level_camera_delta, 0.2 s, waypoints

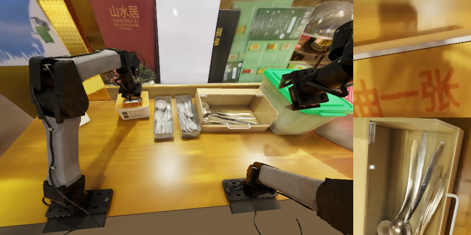R 387 257 327, 19 83 52, 15 50 -85, 70. L -215 448 511, -1 99 16, 100 1 2, 46. Camera 543, 2 76 65, 100 -3 0

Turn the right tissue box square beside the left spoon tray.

R500500500500500500500 L500500500500500500499
